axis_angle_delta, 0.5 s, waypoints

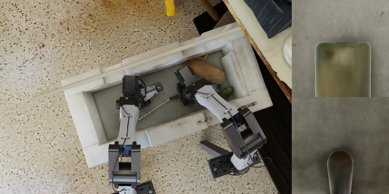R 336 -124 143, 0 14 -99, -100 3 1, 15. L 393 38 143, 10 -33 -94, -99 -11 -7, 44. Camera 321 51 1313, 5 -2 -100, -33 -95 0

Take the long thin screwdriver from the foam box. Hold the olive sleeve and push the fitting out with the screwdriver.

right position: -0.3 0.9 0.0; rotation: 0.89 0.38 0.25 2.0; gripper: 0.0
left position: 0.1 -0.1 0.0; rotation: 0.44 -0.86 -0.27 0.6; gripper: 0.0
